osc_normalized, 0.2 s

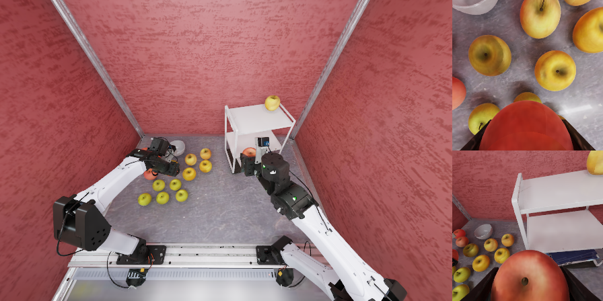R 307 -162 342, 91 26 -32, 23 -96 -12, 68. L 354 221 144, 35 -8 -93, -22 -98 0, 66. Camera -52 -62 799, 64 -1 -77, 0 -100 1

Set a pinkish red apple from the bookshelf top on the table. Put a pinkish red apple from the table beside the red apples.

[-0.111, 0.015, -0.128, -0.020, 0.001, -0.042, 0.43, 0.050, 0.170, -0.002, 0.000, 0.002, 0.124, 0.43]
